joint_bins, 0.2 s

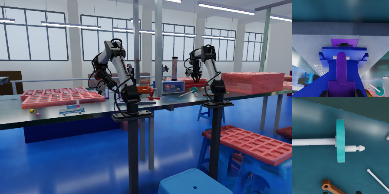R joints -20 131 125 -79 7 -36, 430 -487 121, 4 -14 -99, 28 -95 15, 27. L joints 9 125 101 -83 32 -60, 363 279 87, -17 -57 -80, 96 -26 -2, 27. Camera -882 649 288, 89 -42 -18, -43 -90 0

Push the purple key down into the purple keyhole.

128 128 128 128 128 128 72 128 128 128 128 128 128 0
